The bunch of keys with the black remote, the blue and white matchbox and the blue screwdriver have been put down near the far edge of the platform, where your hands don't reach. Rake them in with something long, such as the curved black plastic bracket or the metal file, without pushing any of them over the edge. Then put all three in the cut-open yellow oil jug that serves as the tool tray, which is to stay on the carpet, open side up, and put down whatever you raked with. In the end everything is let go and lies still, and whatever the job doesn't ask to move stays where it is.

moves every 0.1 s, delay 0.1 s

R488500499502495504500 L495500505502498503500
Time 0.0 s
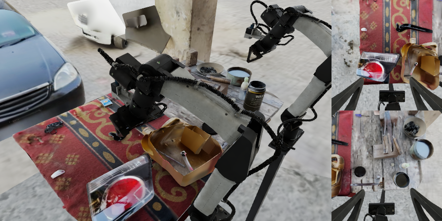C537 R605612503467588535571498571094 L477613380468589531570500572094

R476501498503491508500 L491500509503496507500
R463506498503487510495 L489502517505496509495
R454507497504484511495 L490501522507496510495
R450507498504483512500 L489497525510497511500
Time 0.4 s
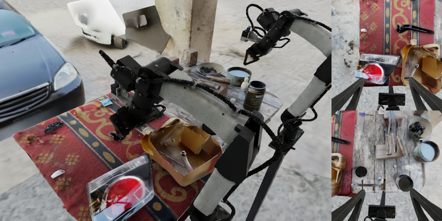C537 R599616502464587532566500575091 L476617383466589531569501572091

R461502499504487511500 L491493518509497510500
R461503499504487511495 L491493520509497510500
R457506497504485512495 L492494522509497510500
R451510493503483512500 L493498526510498510500
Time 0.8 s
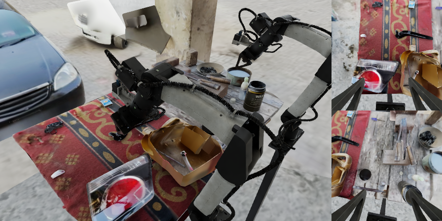C537 R588621501453584528555502584085 L474619391460584536568502573089

R448510492503481512500 L492502528510498509493
R446509492503481513500 L490504530509498509493
R447509492503481513500 L489504531509498509500
R448510491503481513491 L488502531510498509495
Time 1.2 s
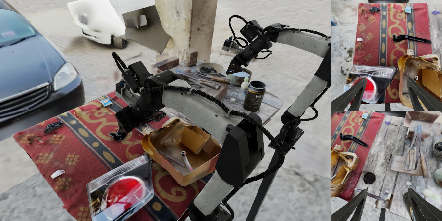C537 R575628498444580520540505591085 L474624398457581540569501572083

R447509491503481513491 L488503531510498509500
R448509491503481513500 L489503531510498509500
R448510490503481514500 L489504532509498509500
R449510489503480514500 L489504532509498509500
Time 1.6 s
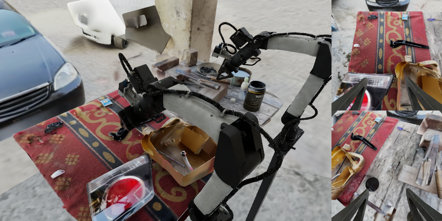C537 R563633496437576513527506596077 L473627405453576544569501572079

R450509489503480513500 L489503531510498508500
R448504490503480514492 L490503531510498508493
R446500490504480515492 L490502532510498509493
R447496490504481516495 L491502532510498509500
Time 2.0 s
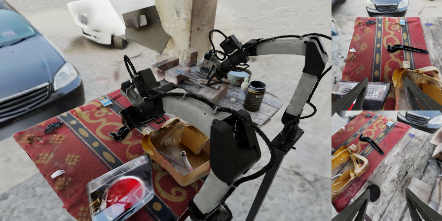C537 R549641494430571501509507599069 L471632414449571549570501572072

R448497489504481516500 L491503532510498508500
R448498490504482515500 L490502531511497508500
R448498490504482515500 L490502530511498508500
R448498490503483515495 L492502530510498508492
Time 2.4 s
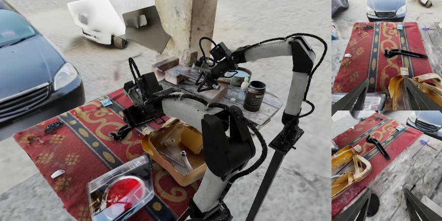C537 R538648491426567492496507600069 L471636421446566552570501571072

R448499490503483515495 L493503529510498508492
R450499489503483514500 L493502529509498508500
R450501489502484513500 L494504524508498506500
R451503488502484513500 L494503520507497506500
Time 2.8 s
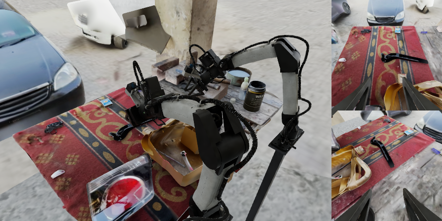C537 R524656489424563482481505598064 L470641430443561555570501571065

R452504488501485512500 L495504516506497505500
R453507487501485511500 L496503513505498504500
R454508487501486511500 L497502510504498503500
R455510486500486510500 L497501508503498503500
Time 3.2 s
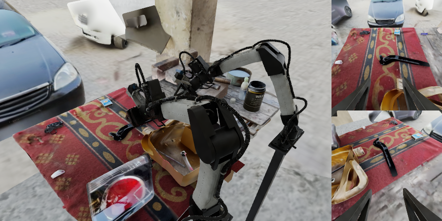C537 R512664487424560474471504596064 L469643433441559556570502572065

R455511486500486510500 L499496508503500502500
R455511487500486510500 L501493507504502501500
R456511487500487510500 L501489507504504500500
R459512488500488510500 L501489506504504500500
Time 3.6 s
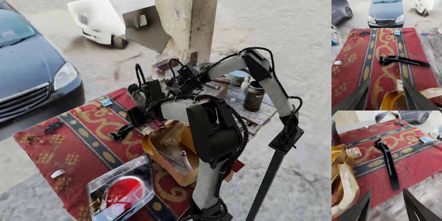C537 R500672485424557467462502592064 L469644433441558556570502571065

R463511489500489509500 L501489506504503501500
R469510490500491508500 L501489506504502501500
R477509490499492507500 L500489505503502501500
R484507490499492507500 L500489505503502501500
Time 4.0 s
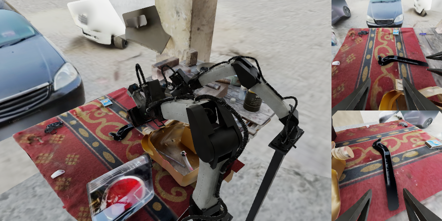C537 R492678484424555464457501591064 L470644434443559557571501570065

R488504491499493507500 L500489505503502502500
R490501495499495506500 L499489505503501502500
R490498498499497505500 L499488505503501502500
R491498500499498504500 L499488504503501502500
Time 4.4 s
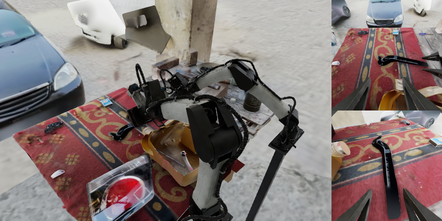C537 R490682484425554463456501590064 L470644434443559557571501570065

R491498501499498504500 L499489504503501502500
R493495501500499503500 L499488505503501502500
R495492501500500502500 L499488505503502501500
R496490501 L499489505503502501500
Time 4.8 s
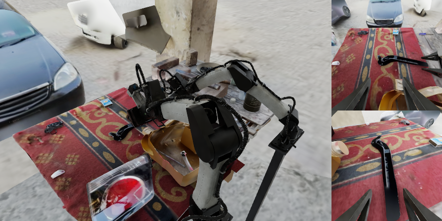C537 R490683484424554463456500590064 L470644434443559557571501570065

R496490501 L499488504503501502500
R496490501 L499489504503501502500
R496490501 L499489504503501502500
R496490501 L499488504503501502500
R496490501 L499488505503501502500
R496490501 L499489505503501502500
R496490500 L499489504503501502500
R496492500 L499489504503501502500
R497494500 L499489504503501501500
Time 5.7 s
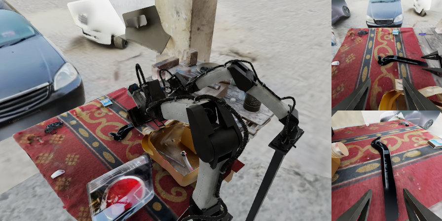C537 R489682484424553463456500590064 L470644434443559558571500570065

R498494500 L499489504503501501500
R498495500 L499489505503501502500
R498496499 L499489505503501502500
R498496499 L499488505503501502500
R499496500 L499489504503501502500
R499496500 L499488504503501502500
R498496499 L499489504503501501500
R498496499 L499489504503501501500
R498496499 L499488504503501502500
R499496499 L499488505503501502500
R499496500 L499489505503501502500
R499496499 L499489504503501502500
R499502500499498502500 L499488504503501502500
R499507501499495504500 L499489504503501501500
R498515500499495504500 L499489504503501501500
R496522498499494504500 L499488505503501502500
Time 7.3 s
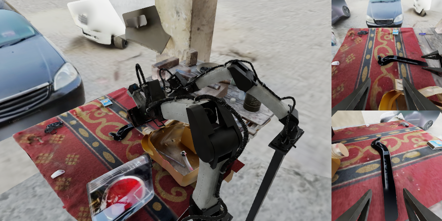C537 R488682484424552462455499589064 L470644434443559558571500570065

R497528498499495503500 L499489505503501502500
R497528498499495503500 L499489504503501502500
R497520498499496503500 L499489504503501502500
R496512498499496504500 L499489504503501501500
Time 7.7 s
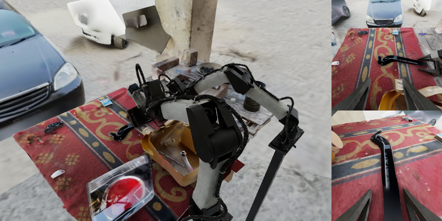C537 R488689484425553461454500589064 L470644434443559558571500570065

R499510498499498501500 L499489505503501501500
R501509499499500499500 L499488505503501502500
R501509499499500499494 L499488505503501502500
R501510499499500499494 L499488504503501502500
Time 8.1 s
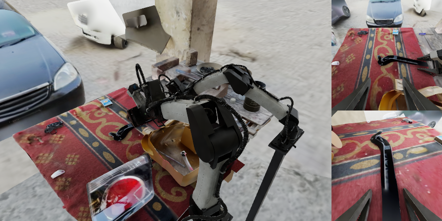C537 R487689484424552460453499588062 L470644434443559558571500570065

R501510499499500499488 L499489504503501502500
R501510500499500499488 L499489504503501502500
R501510500499500499488 L499489505503501501500
R501509499499500499488 L499489504503501502500
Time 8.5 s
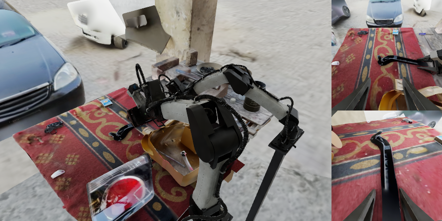C537 R487689484424552460453499588045 L470644434443559558571500570065

R501509499499500499488 L499489504503501502500
R501510499499500499488 L499489505503501502500
R501510500499500499488 L499489504503501502500
R501510500499500499488 L499489504503501501500
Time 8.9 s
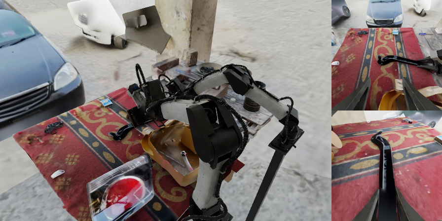C537 R487689484424552460453499588033 L470644434443559558571500570065

R501510499499500499494 L499489504503501501500
R501510499499500499494 L499489504503501502500
R497490502501503502494 L499488505503501502500
R493470504503506504504 L499489504503501502500
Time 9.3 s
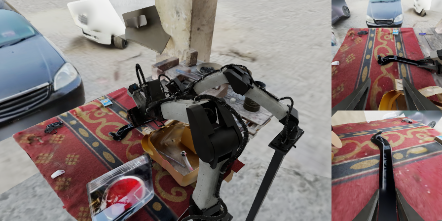C537 R487689484424552460453499588032 L470644434443559558571500570065

R493460507503511505500 L499489504503501502500
R495450510503514506500 L499489504503501501500
R496446512503518507500 L499489505503502501500
R494443513503520510500 L499488505503502502500
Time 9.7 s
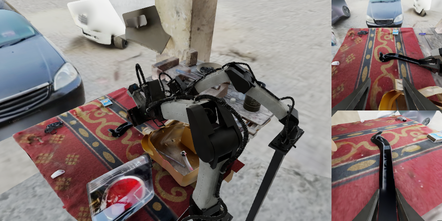C537 R488687486422554468462500593033 L470644434443559558571500570065

R496452515502523511500 L499488504503501502500
R497461516501526511500 L499488504503501502500
R500468517501527510500 L499489504503501502500
R500470518501528510500 L499489505503501502500
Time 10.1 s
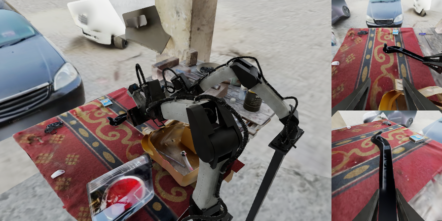C537 R490682490417554489486499599033 L470644434443559558571500570065

R501467518501529511500 L499488505503501502500
R501463519502529512500 L499488504503501502500
R501461520502529512500 L499489504503501502500
R502460520502529512500 L499489504503501502500
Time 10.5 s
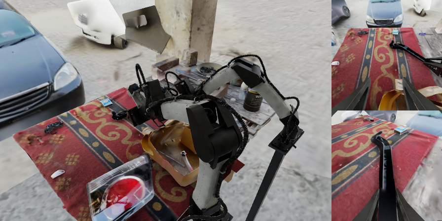C537 R493684493418556510512499599033 L470644434443559558571500570065

R503462521502530512500 L499489505503501501500
R505464520502530512500 L499489505503501502500
R506479518502528508500 L499488504503501502500
R506492516501526505500 L499488504503501502500
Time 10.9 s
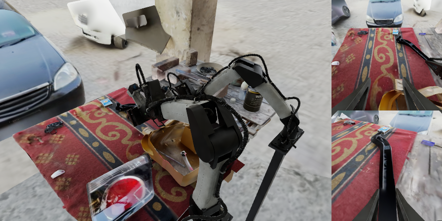C537 R495684496423555531536499593033 L470644434443559558571500570065

R505498514501522503500 L499489504503501502500
R502496513502519506500 L499489504503501501500
R498495511502517508500 L499489504503501502500
R498503509502513507500 L499488504503501502500
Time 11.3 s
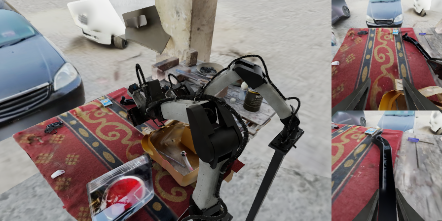C537 R497684499428554544552499586033 L470644434443559558571500570065

R498508506502510506500 L499489505503501502500
R497509505502508506500 L499488505503501502500
R496506505502507506500 L499489504503501502500
R495505504503506506500 L499489504503501502500
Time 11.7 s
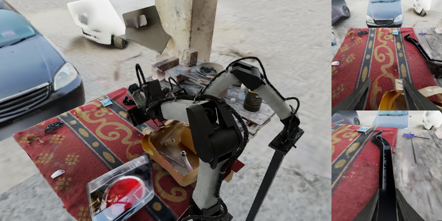C537 R497688499431554548557499582033 L470644434443559558571500570065

R496504504503505505500 L499489504503501502500
R498505505502505503500 L499489504503501502500
R500506506502504502500 L499489504503501502500
R501507506502504502500 L499489504503501501500
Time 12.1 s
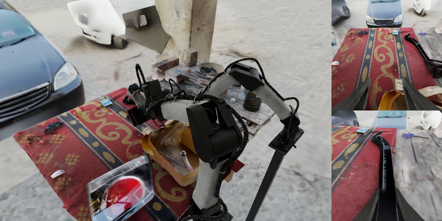C537 R497689499431552549558500581033 L470644434443559558571500570065

R501507503501502501500 L499489504503501502500
R501507501500501499500 L498489504503501502500
R501506500500501499526 L499489504503501502500
R501506501500501499526 L499489504503501502500
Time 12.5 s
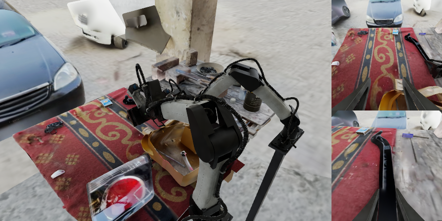C537 R497689499430552550558500581037 L470644434443559558571501570065

R501506501500501499517 L499489504503501501500
R501506500 L499489504503501501500
R501506501 L499489504503501501500
R501506501 L499489504503501502500
R501506501 L499489504503501502500
R501506501 L499489504503500502500
R501506501 L499489504503500501500
R501506501 L498489503503500501500
R501505501 L498489503503500501500
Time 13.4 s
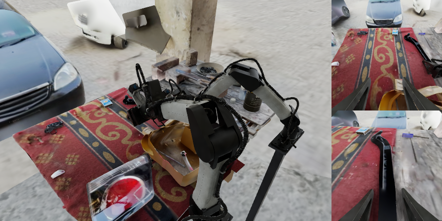C537 R497689499431552550558500581058 L470643434443558558572501570065

R501505501 L499491503503500501500
R501505500 L499491503503500501500
R502505500 L499491503503500501500
R502505500 L499491503503500501500
R502505500 L499491503503500501500
R502505500 L499492503503500501500
R502505500 L499492502
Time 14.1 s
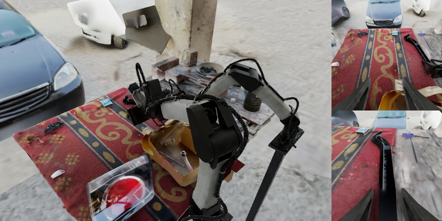C537 R497689499430552550558500581058 L470643435443558558572500570065

R502505500 L499494501
R502505500 L500495501
R502504500 L500495501
R502504500 L500495501
R502504501 L499495501
R502504500 L499495501
R502504500 L499495501
R502504500 L500496500
R502504500 L500496500
R502504501 L500496500
R502504500 L500496500
R502504500 L500496500
R502504500 L500496500
R502504500 L500497500
R502504501 L500496500
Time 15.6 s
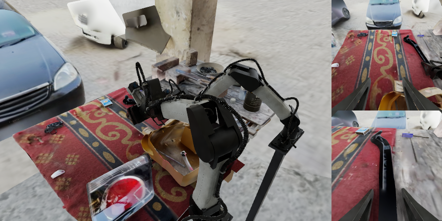C537 R497689499431552550559500581058 L470642435443557559572500569065

R502504501 L500497500
R501504500 L500497500
R501504500 L500497500
R502504500 L500497500
R502504500 L500497500
R502504500 L500498500
R502504500 L500498500
R502504500
R502504500
R501504500
R502489501500499499500 L501502502499498500500
R503474502499498499500 L503504504497495499500
R503460503499497499500 L503507505496493499500
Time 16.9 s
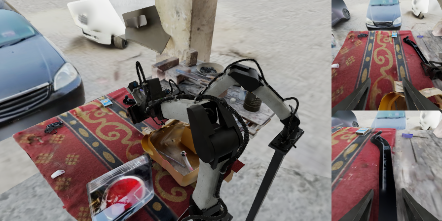C537 R497689499431552550559500581058 L470640436442555560572499570065

R502446501499493499500 L509510515495492499500
R501432502499490500500 L512519523492491498500
R498426503500489503500 L512526522490491497500
R496424512501485507500 L512528523490492497500
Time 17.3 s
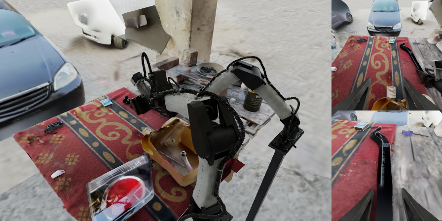C537 R500686500434558547556497583058 L474634446440551561570497572065

R495428518502481508500 L511528522490492498500
R496433522502479508500 L512526526491492498500
R499441526501477507496 L514530529491493499500
R499445525501475507500 L515535529491493499500
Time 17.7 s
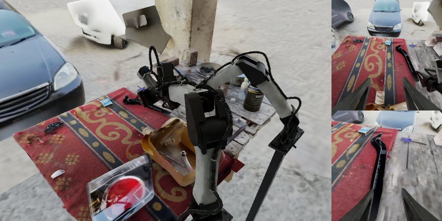C537 R502680509429560538546498589057 L479633457438551560568496574065

R498447520501474508500 L513538526490493499500
R499453518500473507488 L511542526491493500500
R501463516498473505494 L510543527493493500500
R503472514497473503491 L510544527495493501500
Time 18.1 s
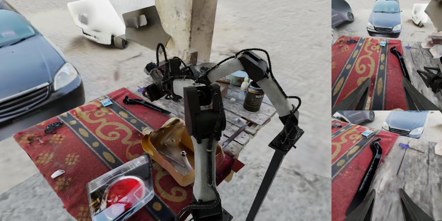C537 R503673520423559524530501596045 L484637469437550559566495575065

R505481515496475501488 L510549526494494501500
R509489514495476500488 L511552526494494501500
R510487513495477500488 L510553526495494501500
R508481511495479502488 L510556523493494501500
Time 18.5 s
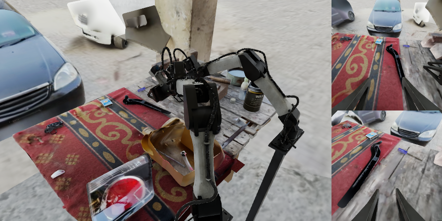C537 R505672530421560509514503599030 L488646480436551557564495576065

R507476509496482503488 L511560519491494501500
R506474507496484504488 L511562516489494501500
R504478499496486504492 L507554506489494501500
R502479497497489504494 L508556506488495502500
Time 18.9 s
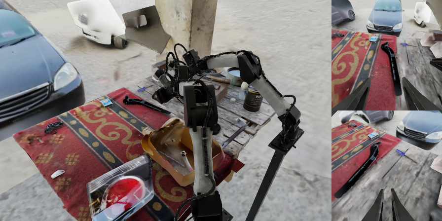C537 R506668538420559501504504600013 L493655489435551557563494577065

R501480497498491505500 L508558508488495502500
R499477501500492506500 L510562514488495502500
R495475503503495507500 L512569512487496502500
R493474503505497507500 L511569507486496502500
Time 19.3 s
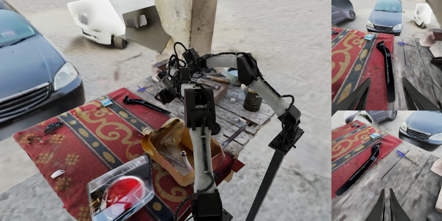C537 R506668539419559499501504600009 L496661497434550556562494578065

R492475501505498507500 L508565502486497502500
R492475501505498507500 L503553495487496502500
R493475502505498507500 L497547494491495502500
R494475502505498507500 L493544494493494503500
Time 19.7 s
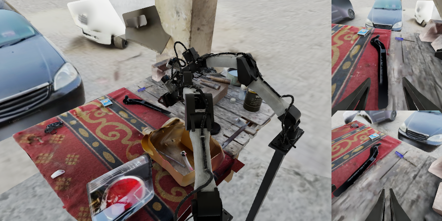C537 R506668540419559500502503600009 L498668502434550556562495578065

R494475501504498507500 L493544494494495503500
R494475501504498507500 L495547494492497502500
R494476500504498506500 L497546494491498501500
R495476500504497506500 L498545493491499501500
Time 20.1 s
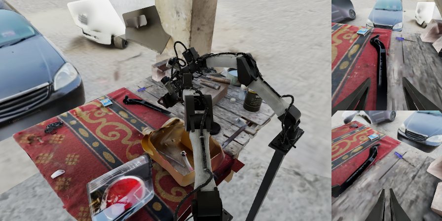C537 R506667540419559501502502600009 L497670503433550555561494579065

R495476500504497506500 L498539493491500501500
R494476499503497507500 L498534493492501500500
R494476499503497507500 L499532493492501499500
R494476499503497507500 L499531493491501500500
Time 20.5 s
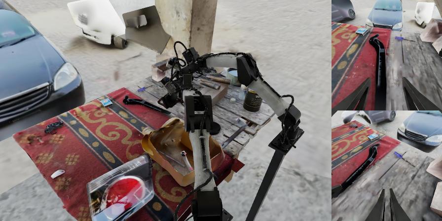C537 R506667540419559501503502600009 L498671504434550557562493578065

R494476499503497506500 L498531492491501500500
R494476499503497506500 L498530491491500501500
R495477499503497506500 L497530491491500501500
R495478498503497506500 L497530490491500501500
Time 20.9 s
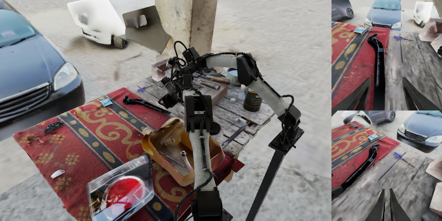C537 R506667541419558501503502600009 L498671504435550557562492578065

R496479498502497506500 L497530490491500501500
R496480498502497506500 L497530490491500501500
R496480498502497505500 L496530490491499501500
R496481497502497505500 L496530490491499501500
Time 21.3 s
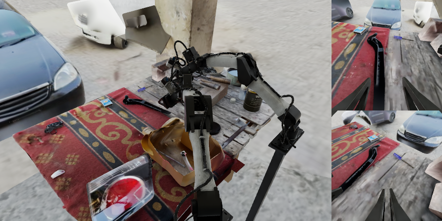C537 R505666541418558502503501600009 L498671504435550557563492577065

R496481497502497505500 L496529490491499501500
R497481497502497505500 L496529490491499501500
R496481497502497505500 L496529490491499501500
R497481497502497505500 L496529490491499501500
R497481497502497505500 L496529490491499501500
R497481497502497505500 L497529490491499501500
R497481497502497505500 L498527491492499501500
R497481497502497505500 L499522492493499501500
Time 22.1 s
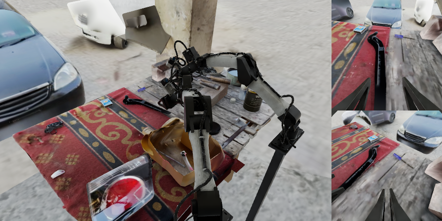C537 R505666541418557502503500600009 L498675503435552556563495578065

R497483497501497504500 L499515493495499501500
R498483496501497504500 L499512494496499501500
R498483496501497504500 L499512494496499501500
R498483496501497504500 L499511494496499501500
R498483496501497504500 L499511494496499501500
R498483496501497504500 L499511494496499501500
R498484496501497504500 L499511494496499501500
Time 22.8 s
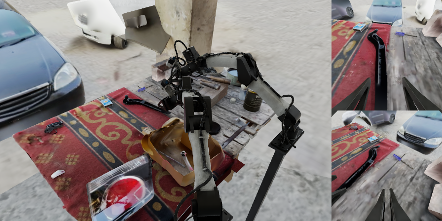C537 R505666541418557502502500600009 L498676503435552555563496578065

R498485497501498503500 L499512494496499501500
R499486498501499502500 L499511494496499501500
R500487499 L499509495497499501500
R500487499 L499507496
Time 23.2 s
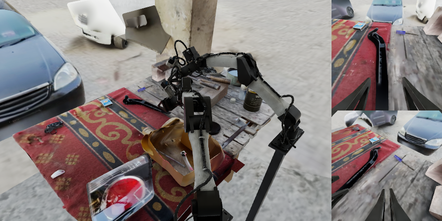C537 R504665541417556500501501600009 L498677502435553554563497578065

R500487499 L499506497
R500487499 L499504497
R500487499 L499504497
R500487499 L499504497
R500487499 L499504498
R500487499 L499503498
R500487499 L499503498
R500487499 L499503498
R500487499 L499503498
R500488499 L499503498
R500488499 L499503498
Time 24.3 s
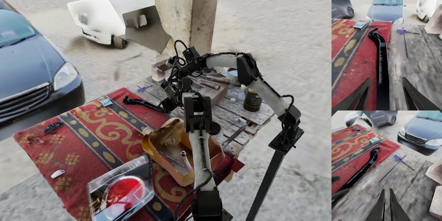C537 R504665540417556500501501600009 L498678502435553554563498578065

R500488499 L500503498
R500488499 L500502499
R500488499
R500489500
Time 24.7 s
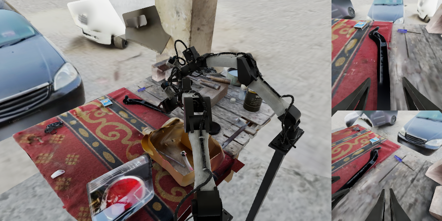C537 R504664540417555500501500600009 L497678502434553553562499578065

R500493499
hold
hold
hold
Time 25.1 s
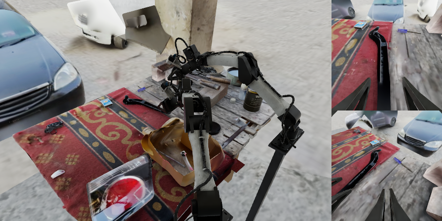C537 R504662540416554501501499600009 L497678502434553553562499578065

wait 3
L499507497500497501500
L498514494500494502500
L497522492501494502500
L496527493501494501500
L497525496503496500500
